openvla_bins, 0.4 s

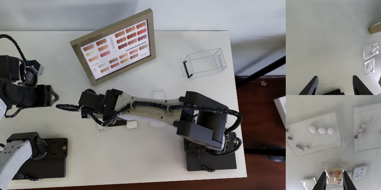R -95 64 841, -6 13 99, -11 -99 12, 26. L -324 11 778, 24 7 97, 97 -8 -23, 57. Camera 867, 7 -21 -97

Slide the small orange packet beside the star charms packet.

127 132 137 123 128 127 57 128 128 128 128 128 128 155
